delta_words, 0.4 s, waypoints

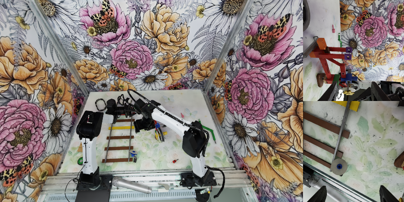R -64 731 356, -29 95 -8, 88 30 38, 75. L -109 745 527, 100 1 5, 1 -100 2, 48. Camera 885, 0 77 63, 100 0 0

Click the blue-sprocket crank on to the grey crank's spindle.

R left 50 down 83 near 82 tipnear 12 cw 29 tipright 10 open 2 L right 0 tipaway 0 close 1
